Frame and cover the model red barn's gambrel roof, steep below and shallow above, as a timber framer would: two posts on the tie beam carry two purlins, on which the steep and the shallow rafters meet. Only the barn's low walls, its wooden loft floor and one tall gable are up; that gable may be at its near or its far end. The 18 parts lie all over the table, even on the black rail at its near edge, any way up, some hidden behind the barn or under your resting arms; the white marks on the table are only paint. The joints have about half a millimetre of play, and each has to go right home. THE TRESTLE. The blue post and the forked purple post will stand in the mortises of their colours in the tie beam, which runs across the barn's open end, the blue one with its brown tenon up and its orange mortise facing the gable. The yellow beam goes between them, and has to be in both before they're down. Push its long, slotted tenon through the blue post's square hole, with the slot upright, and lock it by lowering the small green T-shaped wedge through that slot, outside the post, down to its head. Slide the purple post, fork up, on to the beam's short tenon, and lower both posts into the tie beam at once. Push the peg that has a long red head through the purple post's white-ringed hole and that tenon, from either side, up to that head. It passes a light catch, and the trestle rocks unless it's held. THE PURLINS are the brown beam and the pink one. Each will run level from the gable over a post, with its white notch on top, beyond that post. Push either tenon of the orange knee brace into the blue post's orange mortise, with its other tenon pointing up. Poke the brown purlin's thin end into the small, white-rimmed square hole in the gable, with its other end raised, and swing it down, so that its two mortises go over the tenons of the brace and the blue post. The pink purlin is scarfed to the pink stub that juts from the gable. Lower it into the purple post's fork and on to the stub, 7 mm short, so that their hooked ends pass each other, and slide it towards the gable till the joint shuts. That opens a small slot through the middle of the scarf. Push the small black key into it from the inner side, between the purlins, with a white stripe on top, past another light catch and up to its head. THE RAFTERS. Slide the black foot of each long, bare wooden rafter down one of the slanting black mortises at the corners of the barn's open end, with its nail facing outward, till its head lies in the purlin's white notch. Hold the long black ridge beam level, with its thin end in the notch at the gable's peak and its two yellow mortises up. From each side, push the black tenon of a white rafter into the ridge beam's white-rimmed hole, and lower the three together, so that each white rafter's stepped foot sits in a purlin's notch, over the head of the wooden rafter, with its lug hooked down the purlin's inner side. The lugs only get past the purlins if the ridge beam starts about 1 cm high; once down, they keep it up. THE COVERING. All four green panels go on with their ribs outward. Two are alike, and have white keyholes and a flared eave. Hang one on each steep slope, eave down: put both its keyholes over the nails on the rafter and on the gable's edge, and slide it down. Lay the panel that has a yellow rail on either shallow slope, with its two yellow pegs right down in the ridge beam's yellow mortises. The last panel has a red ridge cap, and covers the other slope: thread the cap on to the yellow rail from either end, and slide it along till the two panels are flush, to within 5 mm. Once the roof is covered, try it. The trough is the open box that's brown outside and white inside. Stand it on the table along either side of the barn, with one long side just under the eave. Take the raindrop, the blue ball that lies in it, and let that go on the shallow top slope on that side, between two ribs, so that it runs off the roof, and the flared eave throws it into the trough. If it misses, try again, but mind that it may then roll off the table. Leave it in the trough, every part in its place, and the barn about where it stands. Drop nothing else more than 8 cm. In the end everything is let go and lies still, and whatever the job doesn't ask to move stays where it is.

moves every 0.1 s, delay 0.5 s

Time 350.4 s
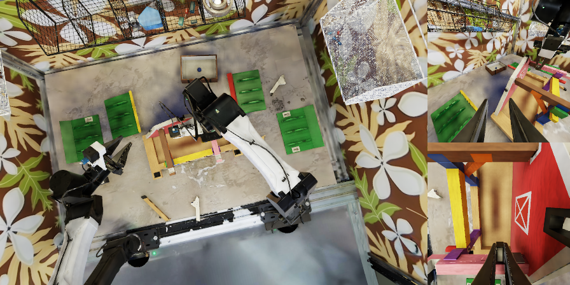C585 R487676276473596493472500596011 L429667265557517581582493444035

R516504504500502492490
R516504504500502492490
R515504503500502493490
R515504503500502493491
R513504503500502494491
R511504503500502495491
R507504502500501496490
R503503502
R499503501
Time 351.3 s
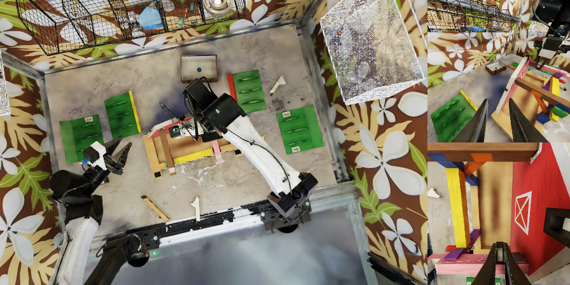C585 R488676276474596493472500596011 L429667265557517581582493444035

R498502501
R498502501
R498502501
R498502501
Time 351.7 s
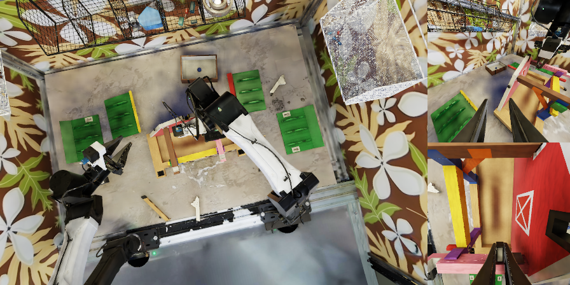C585 R491676277479597493474501596011 L429667265557517581582493444035

R498502501
R498502501
R498502501
R498502501
R498502501
R498502501
R495502500501499501490
R492501499501499502490
R492501498
R489500498500498504490
R486500497500498505491
R484499497500498506490
R481499496499498507490
R482499495499498507490
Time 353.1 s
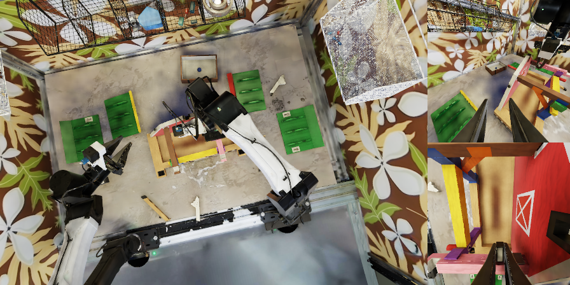C585 R492676277480598493474501596011 L429667265557517581582493444035

R482499495499498507490
R485499496499498506491
R488500497499498505491
R491501498499499504490
R491501498499499503490
R494501498499500502490
R497502500500500501491
R498503501
R498502501
R497502500
R498502500
R498502501
R497502501
R498502501
R498502501
R497502501
R498501500
R498500499499500501491
R498500499499500501514
R498500500499500501513
R498500499499500501510
R497500499
R497500499
R497500499
R497500499
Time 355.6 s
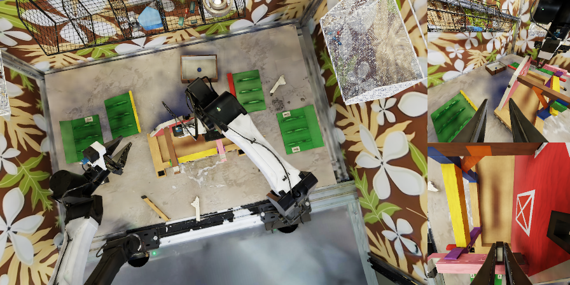C585 R492676277480598493474501596017 L429667265557517581582493444035

R497500499
R497500499
R497500499
R497500499
R497500499
R497500499
R498500499
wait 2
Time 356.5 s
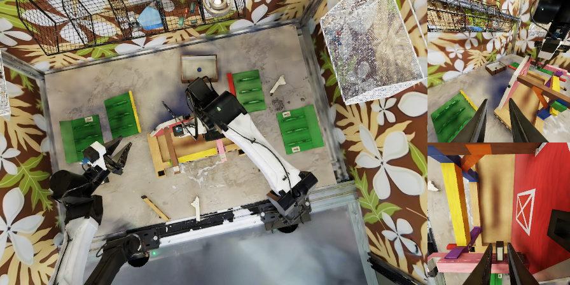C585 R492676277481598493474502597022 L429667265557517581582493444035

R501493500
R503486500
R505478501
R507472500
R512469491500501501500
R516469484500504500500
R522471477499510499500
R528466474499516500500
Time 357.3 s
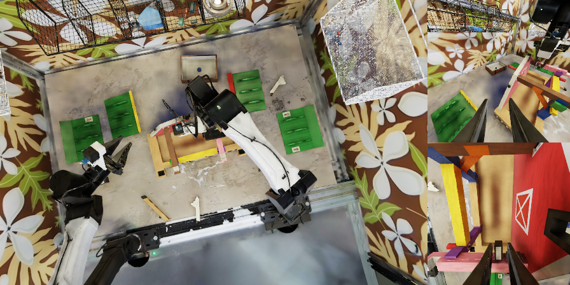C585 R492676278481598493475502597022 L429667265557517581582493444035

R532466473500521500500
R532470476500524500500
R530478478500525500500
R527484480499526499500
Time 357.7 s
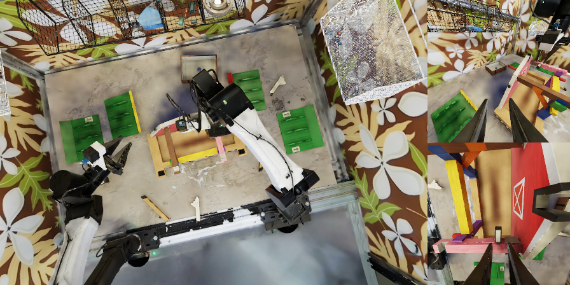C585 R496671278483598492479504598022 L429667265557517581582493444035

R526488482500527499500
R525488483501527500500
R524490483501527500500
R523491485502527501500
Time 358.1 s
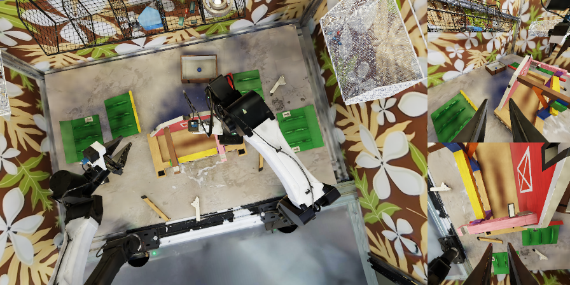C585 R507666273486599493499507600022 L429667265557517581582493444035

R521494486503527501521
R521498487503527501521
R519500488504527500511
R518501489504527500500
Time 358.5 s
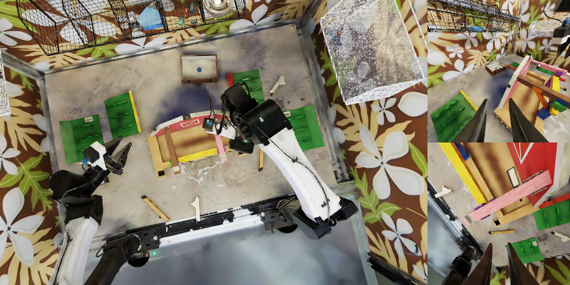C585 R518666268490599492527511596022 L429667265557517581582493444035

R517503489504527500500
R518505490505527501500
R517508490505527501500
R516509491505527500500
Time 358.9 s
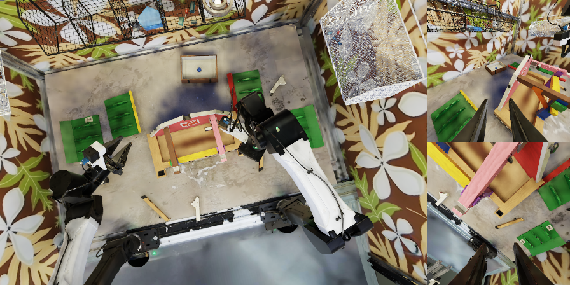C585 R527668264493599492552511584042 L429667265557517581582493444035

R514512492506527500500
R513514493506527500500
R512517494506527500500
R511518496507527500500
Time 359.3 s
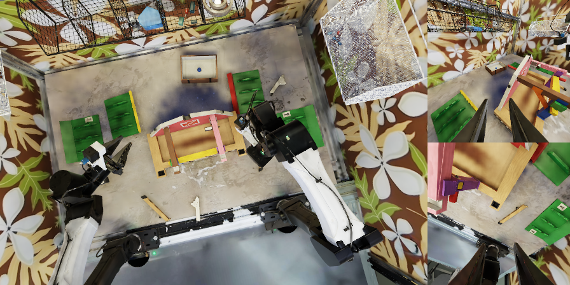C585 R535673260496600492574508567042 L429667265557517581582493444035

R510521497507527500500
R509523498507527500500
R505525502508526500500
R501524506508522500500
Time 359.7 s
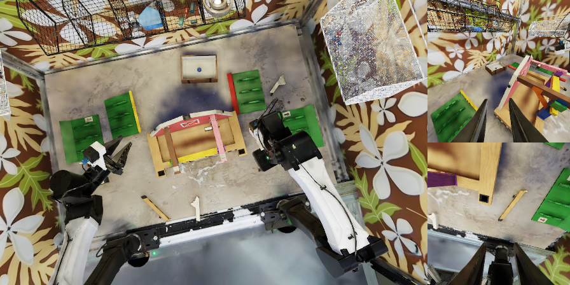C585 R542680255498600492590505544042 L429667265557517581582493444035

R498520509509519501500
R496510511509513502500
R495508512508508502500
R494507511507505502500
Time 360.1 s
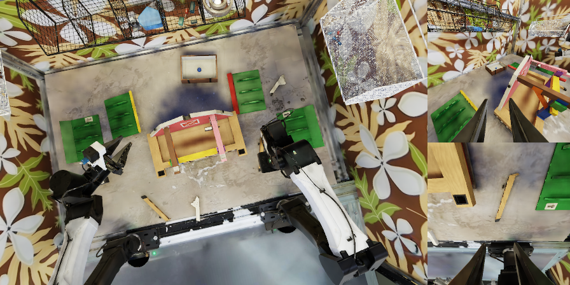C585 R548690251501600491598501519042 L429667265557517581582493444035

R494509509506503502500
R495509506505502502500
R495507506505501502500
R494506507505501502500
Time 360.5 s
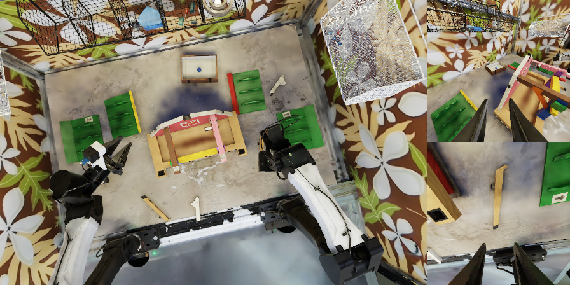C585 R549697251502600493600499501042 L429667265557517581582493444035

R494506507505501501500
R494506506504501501500
R495503505504500501500
R495500505504500502500
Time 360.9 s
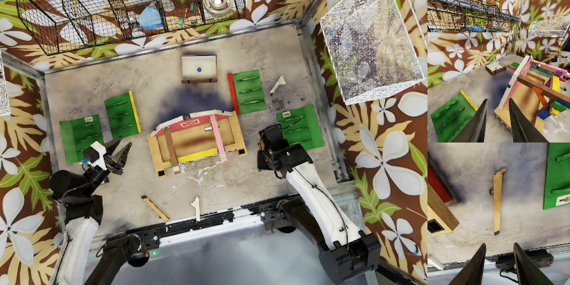C585 R549701252501600495600499497042 L429667265557517581582493444035

R496498504505499502500
R496498503504499501500
R495497503504499501500
R495496503504499501500
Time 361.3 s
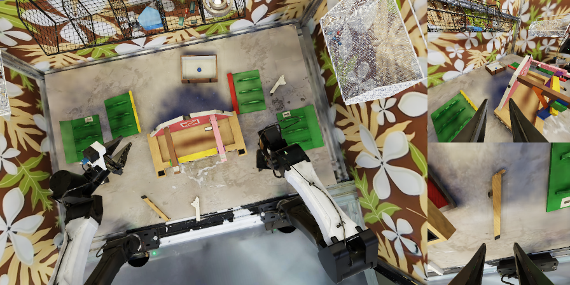C585 R549704253501600495600499494042 L429667265557517581582493444035

R496496503504499501500
R497496502503499501500
R498497502
hold
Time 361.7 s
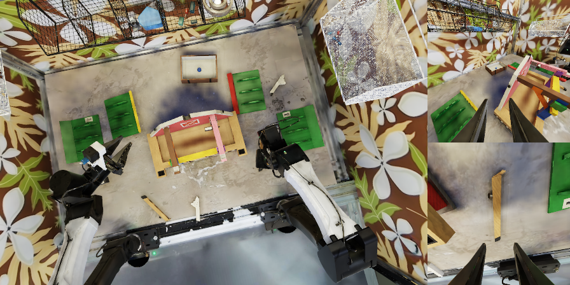C585 R549704253501600495600499494043 L429667265557517581582493444035

hold
hold
hold
R500509500
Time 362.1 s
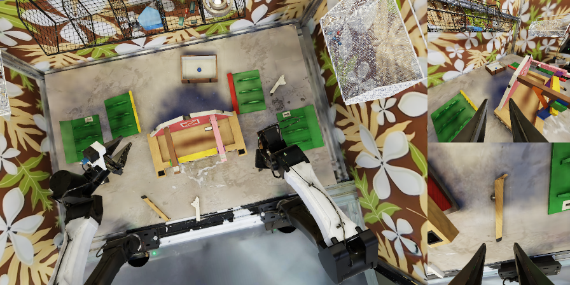C585 R548704254500600498600500494043 L429667265557517581582493444035

R500517501
R500524501
R500524502
R499521504
R499514505
R499512504
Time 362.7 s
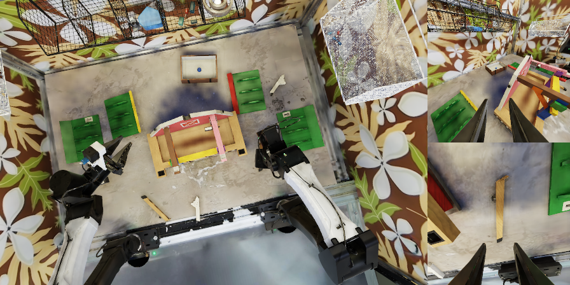C585 R548704254500600499600500494042 L429667265557517581582493444035

R500511503
R501513501
R501513500
R501513500
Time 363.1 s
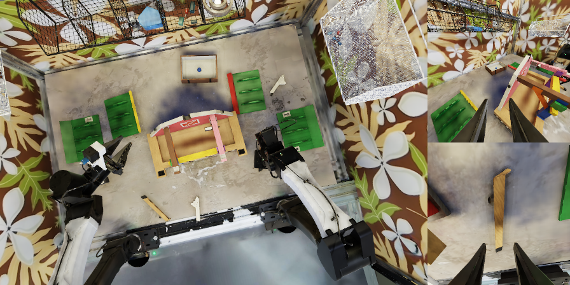C585 R548711254500600498600500494043 L429667265557517581582493444035

R501513500
R501510500
R501507500
R501504500
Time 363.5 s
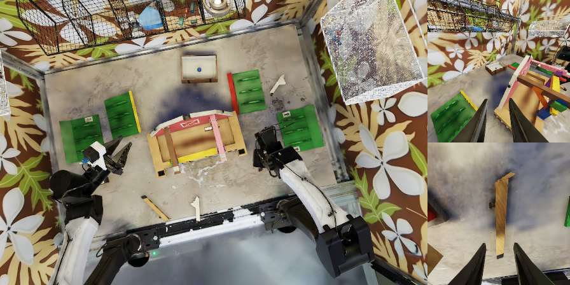C585 R547713255500600500600500494043 L429667265557517581582493444035

R501504499
R502504498
R502504498
R502504498
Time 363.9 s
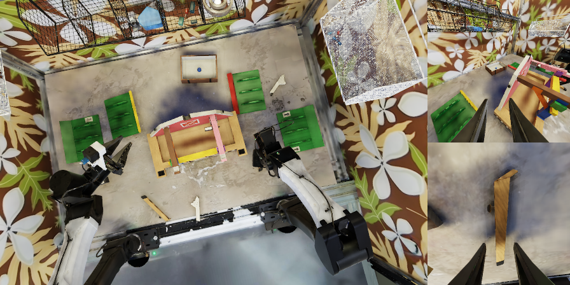C585 R547716255500600500600500494043 L429667265557517581582493444035

R501502498
R501501499
hold
hold
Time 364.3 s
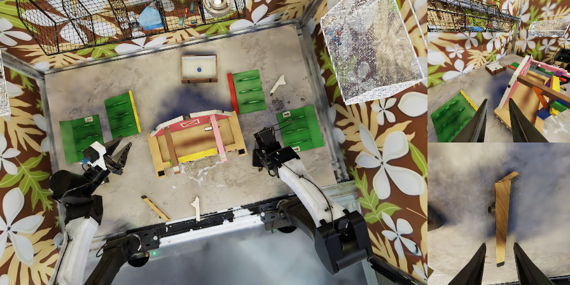C585 R547716255500600500600500494043 L429667265557517581582493444035

R500500500500500500460
R500500500500500500460
R500500499500500500480
R500500500500500500489
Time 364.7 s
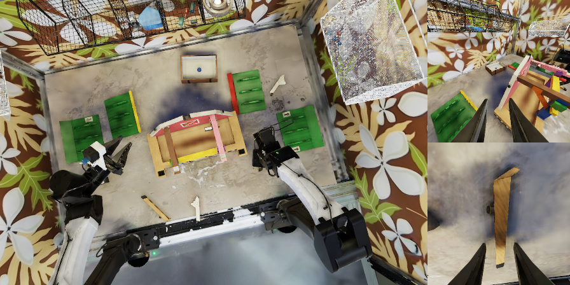C585 R548717255500600499600500494043 L429667265557517581582493444035

R500500500500500500489
R500500500500500500488
hold
hold
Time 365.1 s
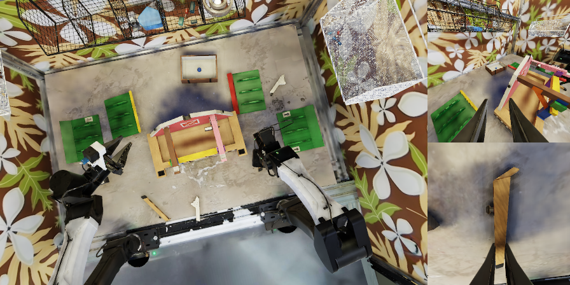C585 R548717254500600499600500494013 L429667265557517581582493444035

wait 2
R500494500
R500488500
R499475500501500501490
R498462501
R493444503506500503490
R490434502508500503490
R485429498511501504490
R482428494514502505490
R479432492517504506490
R478434492520505507490
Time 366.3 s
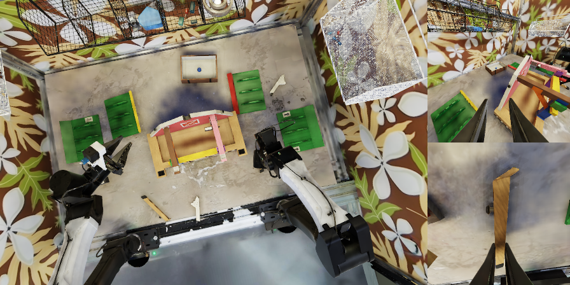C585 R548711254500600499600500494013 L429667265557517581582493444035

R477439495522506508490
R476443498523508509490
R476447502525509509490
R476449504526509510490
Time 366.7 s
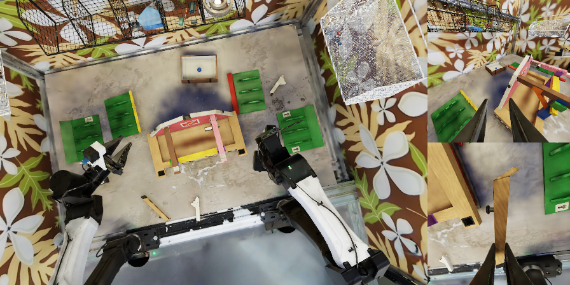C585 R542690255494599513600507497013 L429667265557517581582493444035

R476450506527510511490
R475449509529510514490
R473449511530510515490
R473449512531511517490
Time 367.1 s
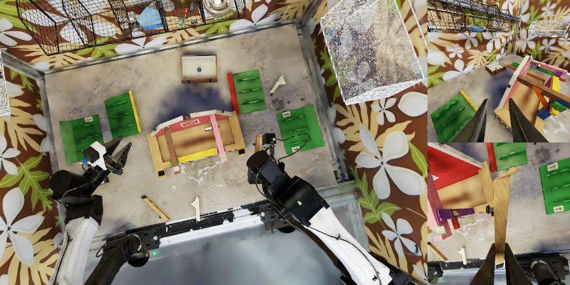C585 R533673251486593533599515501013 L429667265557517581582493444035

R472450512532511518490
R471450511532510518490
R471454511531510518490
R472458510530510517490
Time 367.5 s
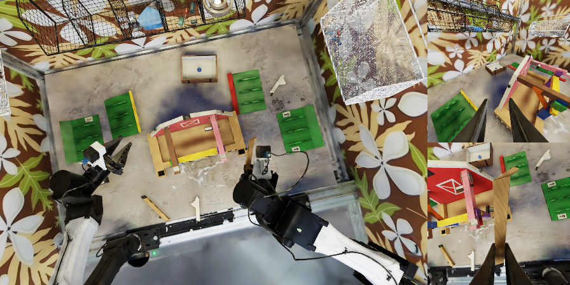C585 R525664248481583552598520505013 L429667265557517581582493444035

R474464508529509517490
R475467506529508517490
R478469505526507516490
R480469505523507515490
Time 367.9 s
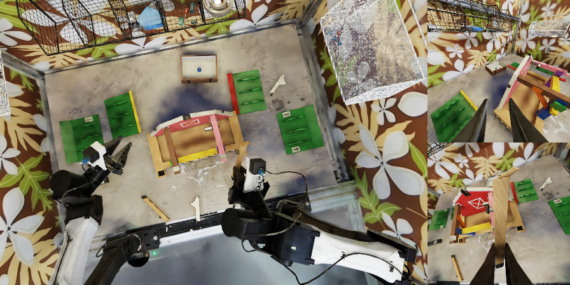C585 R515654247473564572595528510013 L429667265557517581582493444035

R483470504520506514490
R485473502518505513490
R488475501515504512490
R489476500513504511490
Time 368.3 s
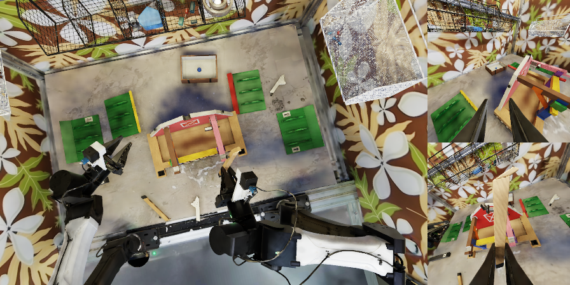C585 R507649247470541586592535516013 L429667265557517581582493444035

R490477500512504511490
R491480499511503510490
R490482498510502510490
R489481498509502510490
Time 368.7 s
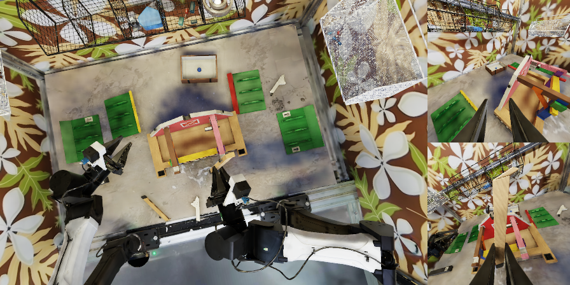C585 R502647247470522593590538520013 L429667265557517581582493444035

R478482496506502510490
R467485494504501509490
R462487493502500508490
R460488492501500510490
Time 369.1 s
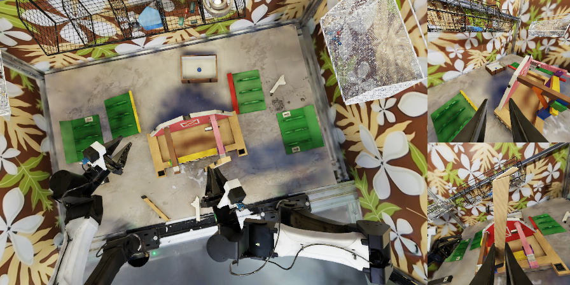C585 R498645247471511595589539523013 L429667265557517581582493444035

R461491492500500511490
R460497492500501511490
R472495494500500509490
R474499495500500510490
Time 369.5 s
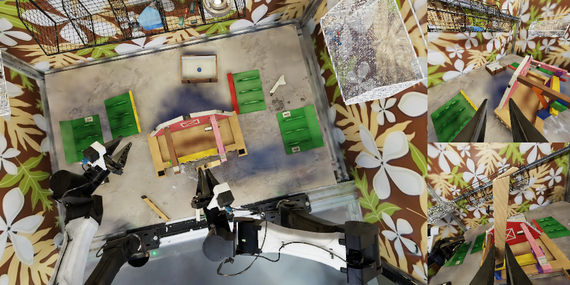C585 R491647246472505596589538524013 L429667265557517581582493444035

R474502495500500510490
R465509493500500510490
R472506493500500508490
R475507493500500508490
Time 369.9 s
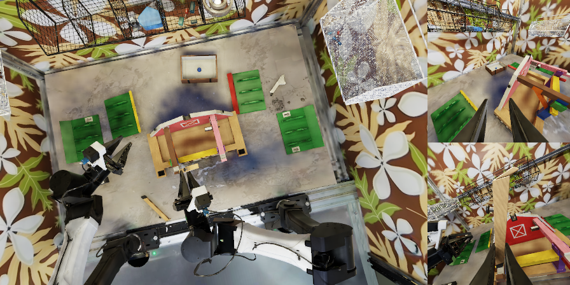C585 R478650243472504596589538525013 L429667265557517581582493444035

R477508494500500510490
R474511494500500510490
R474521494500500508490
R475523494500500508490
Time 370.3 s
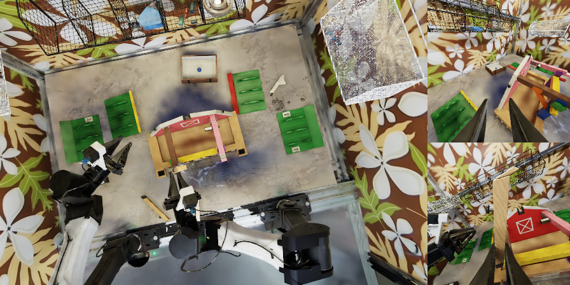C585 R470657242472504596589538525013 L429667265557517581582493444035

R480513494499500509490
R483512495499500509490
R485511495499500510490
R486514495499500510490
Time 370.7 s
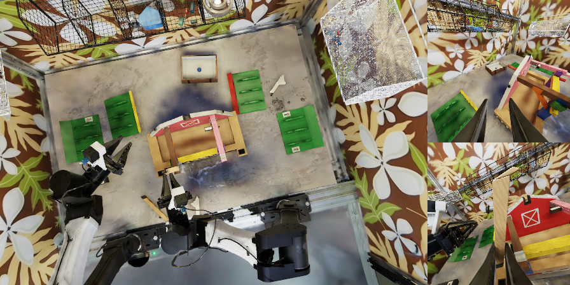C585 R463665241472504596589539524013 L429667265557517581582493444035

R489518495500499508490
R490515496500499508490
R491512496500499509490
R492505496499499508490
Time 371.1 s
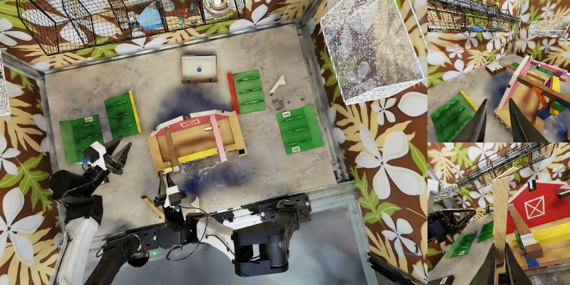C585 R458675241472504596589538524013 L429667265557517581582493444035

R494503497499499508490
R495501498499499508490
R495503498500499507490
R497505499500500506490
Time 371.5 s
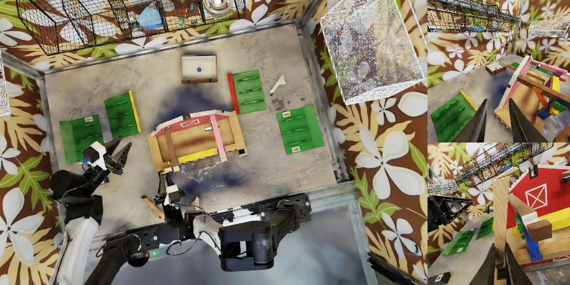C585 R456683240472503596589539524013 L429667265557517581582493444035

R499504499500500506490
R501502500500500505490
R501501500500500505490
R501503500500500504490
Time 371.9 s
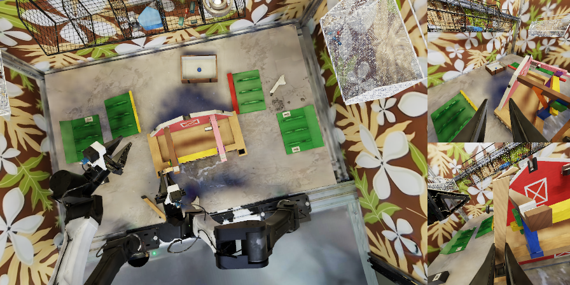C585 R456686240472503596588541524013 L429667265557517581582493444035

R500504500
R499504499
R498504499
R498503499
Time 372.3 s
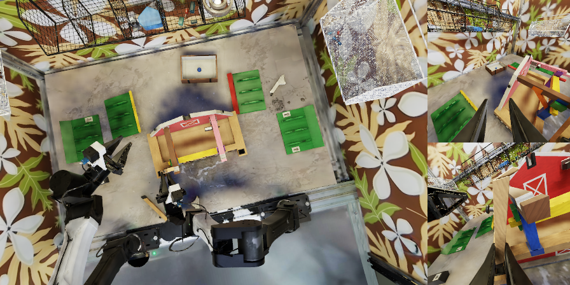C585 R456688240472503596587543524013 L429667265557517581582493444035

R498501499
R498499499
R498498499
R498499499
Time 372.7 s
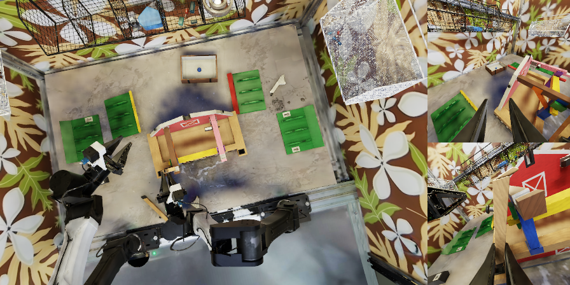C585 R457689240472502596587544524013 L429667265557517581582493444035

R498499499
R498498499
R498497499
R498497499
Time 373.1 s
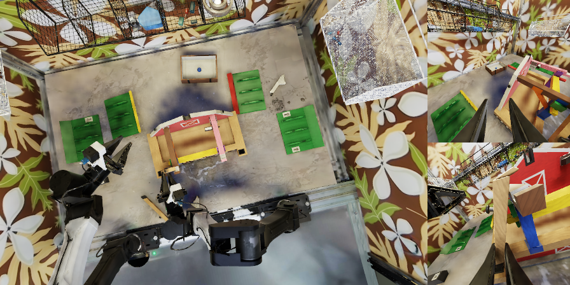C585 R457690240472502596587544524013 L429667265557517581582493444035

R498498499
R499499499
hold
hold
